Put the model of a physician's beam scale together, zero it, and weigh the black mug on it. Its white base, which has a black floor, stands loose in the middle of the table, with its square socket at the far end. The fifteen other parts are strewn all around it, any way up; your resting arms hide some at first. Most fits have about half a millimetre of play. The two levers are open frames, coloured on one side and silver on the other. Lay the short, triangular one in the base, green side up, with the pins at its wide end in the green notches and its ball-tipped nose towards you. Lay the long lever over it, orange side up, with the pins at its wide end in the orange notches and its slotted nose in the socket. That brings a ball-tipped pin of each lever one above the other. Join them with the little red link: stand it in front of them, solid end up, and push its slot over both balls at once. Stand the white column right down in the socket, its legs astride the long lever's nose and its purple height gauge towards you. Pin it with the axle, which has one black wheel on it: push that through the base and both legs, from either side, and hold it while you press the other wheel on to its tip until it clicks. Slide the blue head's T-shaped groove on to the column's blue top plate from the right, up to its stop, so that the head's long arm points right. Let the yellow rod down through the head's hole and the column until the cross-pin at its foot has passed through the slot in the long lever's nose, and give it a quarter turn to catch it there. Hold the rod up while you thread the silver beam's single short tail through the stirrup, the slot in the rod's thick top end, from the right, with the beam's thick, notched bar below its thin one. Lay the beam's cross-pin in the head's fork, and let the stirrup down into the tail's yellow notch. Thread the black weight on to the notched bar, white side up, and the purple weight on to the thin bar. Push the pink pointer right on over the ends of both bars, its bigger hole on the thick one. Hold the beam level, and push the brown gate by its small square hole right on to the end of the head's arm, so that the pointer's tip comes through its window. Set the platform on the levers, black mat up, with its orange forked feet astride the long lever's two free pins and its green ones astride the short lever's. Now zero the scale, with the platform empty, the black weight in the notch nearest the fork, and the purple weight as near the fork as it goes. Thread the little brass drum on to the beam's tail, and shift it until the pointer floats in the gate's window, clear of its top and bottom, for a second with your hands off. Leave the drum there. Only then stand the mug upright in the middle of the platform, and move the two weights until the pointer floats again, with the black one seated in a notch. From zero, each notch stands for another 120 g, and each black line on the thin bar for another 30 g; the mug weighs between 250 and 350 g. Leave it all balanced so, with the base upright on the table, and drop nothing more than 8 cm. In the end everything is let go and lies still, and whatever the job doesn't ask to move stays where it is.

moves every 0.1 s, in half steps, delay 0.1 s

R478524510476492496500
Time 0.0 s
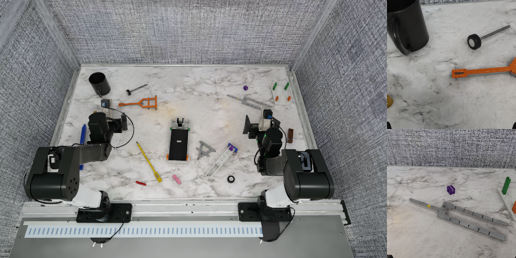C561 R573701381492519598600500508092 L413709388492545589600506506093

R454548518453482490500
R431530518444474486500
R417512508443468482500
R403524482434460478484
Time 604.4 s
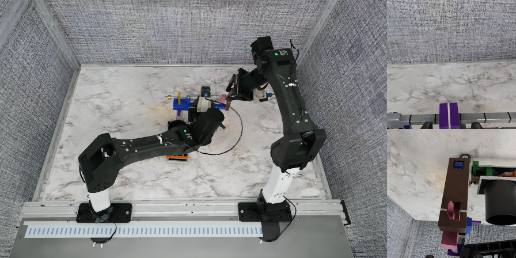C561 R537667381448583522483516403031 L509669381505522597600498495031

R494510499
R496506498
R498500497
R500494496
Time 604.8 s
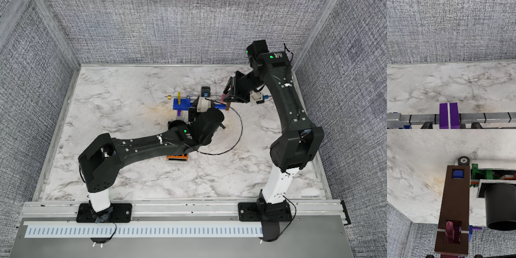C561 R535671381448583521483515402031 L509669381505522597600498495031

R501494494
R502494492
R503494491
R503492491
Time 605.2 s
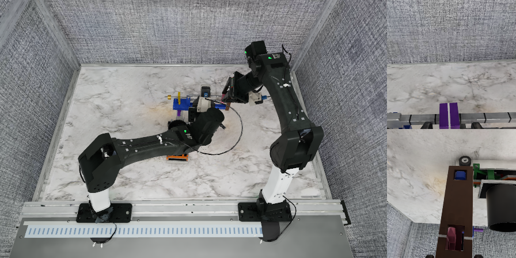C561 R535672382448583522483515403031 L509669381505522597600498495031

R505490492
R506488491
R506490491
R506490491
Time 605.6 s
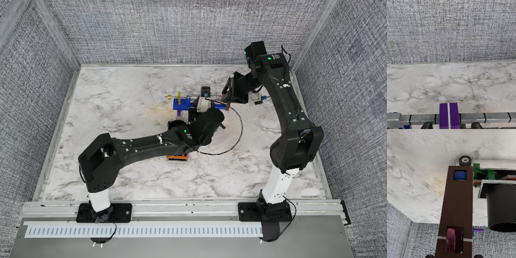C561 R534672382448582522483515403031 L509669381505522597600498495031

R505490492
R504494495
hold
R501504502
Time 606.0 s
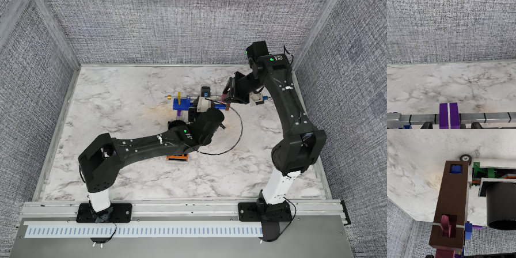C561 R535670380448582524482517403031 L509669381505522597600498495031

R501504502
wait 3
R500502500
R499502498
hold
hold
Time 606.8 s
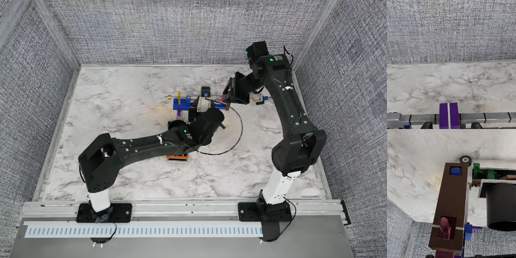C561 R535670380449583524482517403031 L509669381505522597600498495031

R501500497
R500500496
R500500496
R500496496
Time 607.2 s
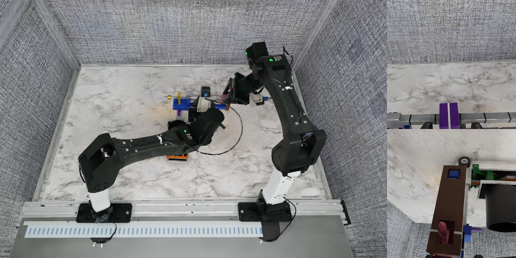C561 R535671380449583523482516403031 L509669381505522597600498495031

R500494496
R500494496
R500494496
R499494498
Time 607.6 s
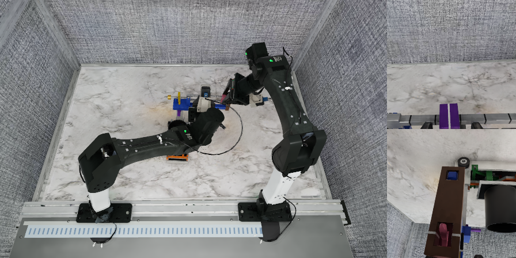C561 R535671380449583523482517403031 L509669381505522597600498495031

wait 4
R501500502500498500500
R500498504
R500498504
R500498507
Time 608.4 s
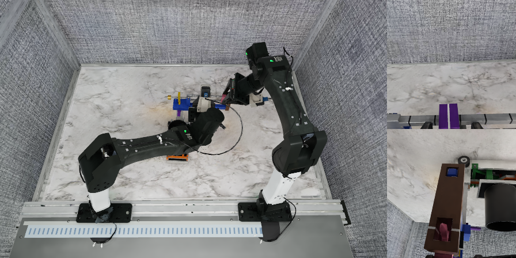C561 R535670380449582524482517403031 L509669381505522597600498495031

R500504507
R500506507
R501506509
R501506509
R500506507
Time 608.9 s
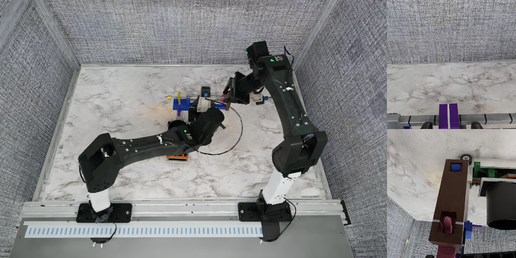C561 R535669380449582525482519403031 L509669381505522597600498495031

R502510506
R502512506
R502512506
R500510504
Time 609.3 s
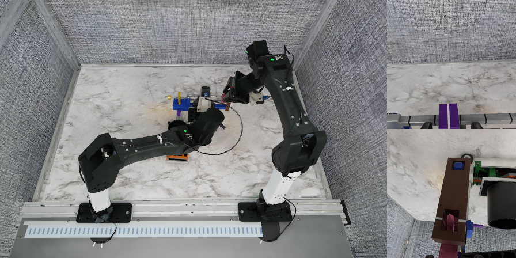C561 R535669381449582525482518403031 L509669381505522597600498495031

R498504501
hold
hold
hold
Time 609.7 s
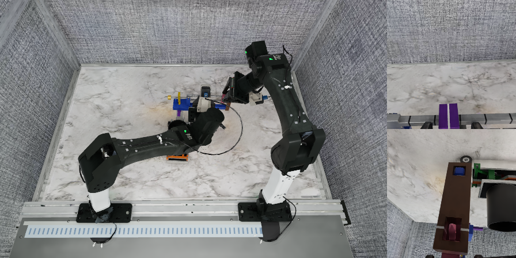C561 R535670381449583524483517403031 L509669381505522597600498495031

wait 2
L501500502500500500495
L499500503500500500495
L499500503500500500493
hold
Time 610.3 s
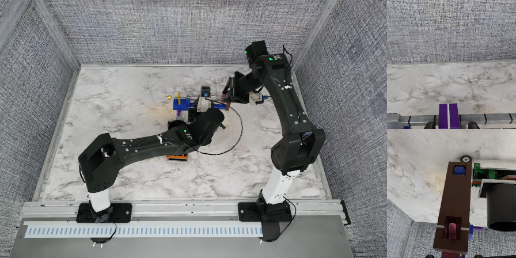C561 R535670381449582524483517403031 L509669381505522597600498495025

L499498503
L500498504
L502498503
L504498502
L504500500
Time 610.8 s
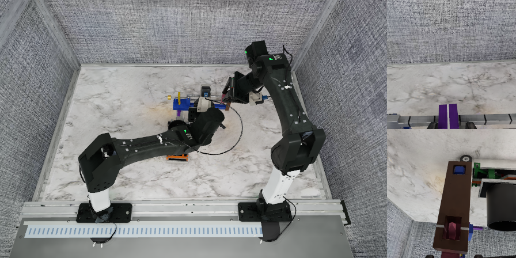C561 R535670381448582524483517403031 L509669381506522597600498495022

L504502500
L503502501
L504502500
L504500500
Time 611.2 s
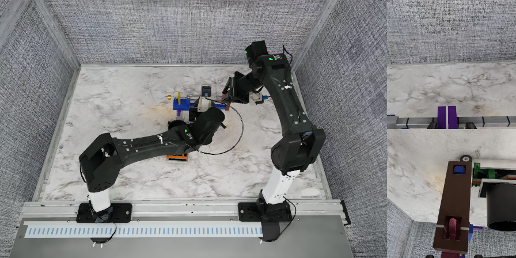C561 R535670381448582524483517403031 L510669381506522597600498495022

L504500500
hold
L503502498
hold
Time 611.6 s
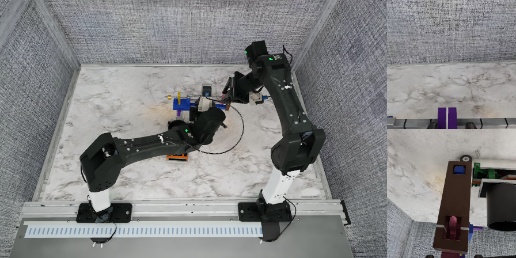C561 R535670381448582524483517403031 L510669381506522597600498495022

hold
hold
hold
hold
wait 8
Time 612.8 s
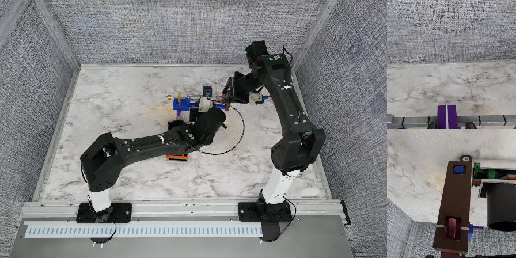C561 R535670381448582524483517403031 L510669381506522597600498495022

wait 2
L498498501500500500509
L500500500500500500509
L500500500500500500505
hold
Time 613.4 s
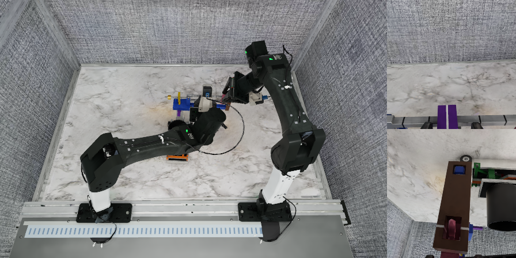C561 R535670381448582524483517403031 L510669381505522597600498495031

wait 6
R503494498498500501509 L500498496
R508488495497500499509 L498498489
R510484493497498499507 L496498483
R513484491 L494498480500498500500
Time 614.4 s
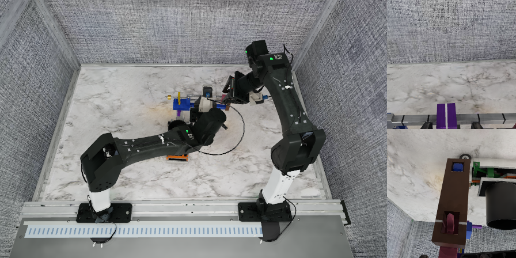C561 R535669380448582524483518403040 L511669380506522597600498495031

R518482491 L489494469500496500510
R522480490 L484492460499496503510
R529482493497498499510 L482488450498496501520
R532490491497498499510 L477482450500496500515
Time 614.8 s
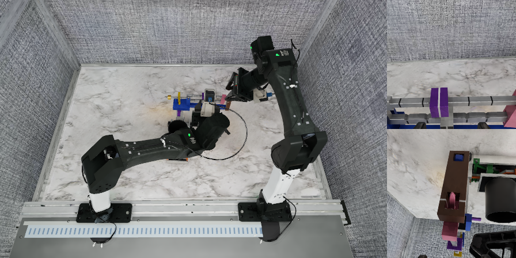C561 R537664380448582525483519403044 L512670376505523597600499495044

R531500489496498500505 L473478455502496499508
R521500491 L472482468
R518498495498496501505 L475486476
R515498497500496500505 L479488478
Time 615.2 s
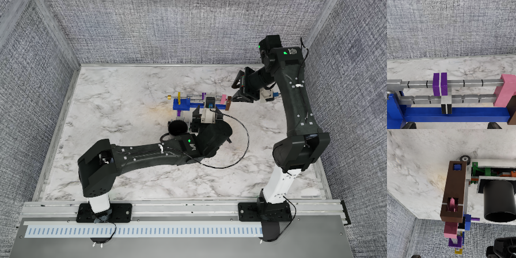C561 R542663379448582524482517403052 L512668369505523597600499495055

R519500500 L480486477500500500500
R519504500 L482484476
R517504501 L480482477
R517504501 L481482479
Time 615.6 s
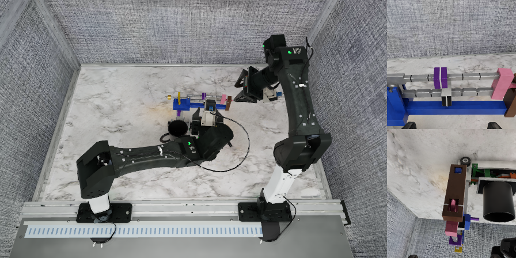C561 R545662379448582525482518403055 L512668367505523597600499495055

R513504501497498499500 L482486483501498497500
R508506502 L481488489
R503506501 L481488493
R503506501 L481486496
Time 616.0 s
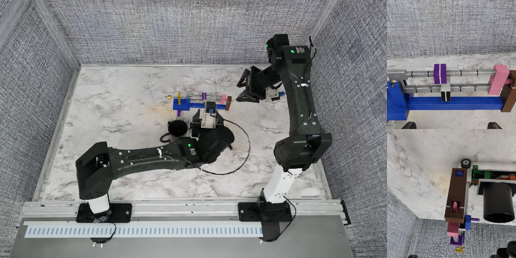C561 R546662379449582525482518403055 L512668365505523597600499495055

R503506501 L481486496
R503506501 L481486496
R501506502 L483488496
L489494498
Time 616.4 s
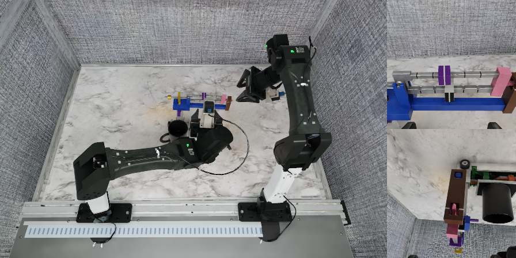C561 R546662379449582524483517403055 L511666364505522597600498495055

L497502499
L500508500
L500506500
L501506502
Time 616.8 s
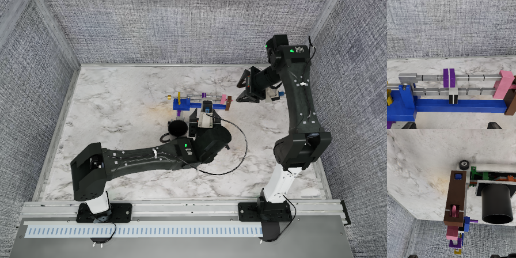C561 R546663379448582523483517403055 L510665364505522597600497496055

L501504502
hold
hold
hold
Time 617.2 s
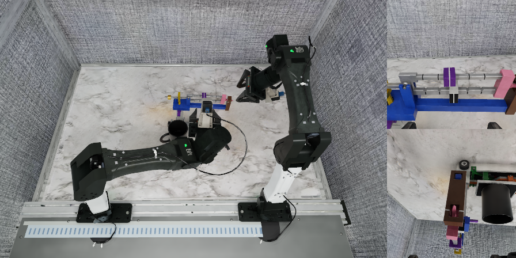C561 R546663379448582523483517403055 L509665364505522597600497496055

hold
hold
hold
hold
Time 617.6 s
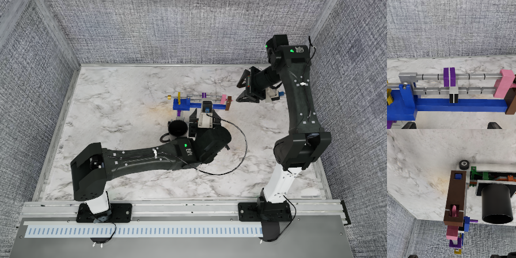C561 R546663379448582523483517403055 L509665364505522597600497496055

hold
hold
hold
hold
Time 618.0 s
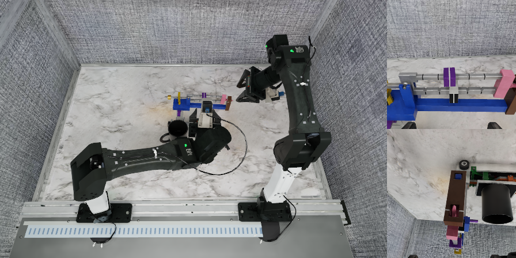C561 R546663379448582523483517403055 L509665364505522597600497496055

hold
hold
hold
hold
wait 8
done
